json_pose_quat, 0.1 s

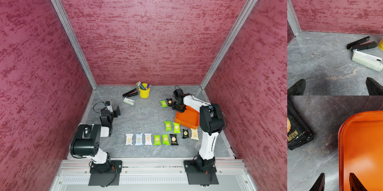R 417 -231 42, 23 -10 -97, -43 -90 -1, 37. L 397 314 115, 96 5 -28, 7 -100 5, 92. Camera -131 74 893, 64 -1 -77, -1 -100 1
{"right": {"position": [0.417, -0.231, 0.042], "rotation": [0.023, 0.967, -0.222, 0.124], "gripper": 0.037}, "left": {"position": [0.397, 0.314, 0.115], "rotation": [0.001, 0.799, 0.042, 0.600], "gripper": 0.092}}

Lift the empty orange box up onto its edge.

{"right": {"position": [0.410, -0.232, 0.034], "rotation": [0.028, 0.970, -0.212, 0.117], "gripper": 0.036}, "left": {"position": [0.397, 0.315, 0.115], "rotation": [0.001, 0.799, 0.043, 0.600]}}
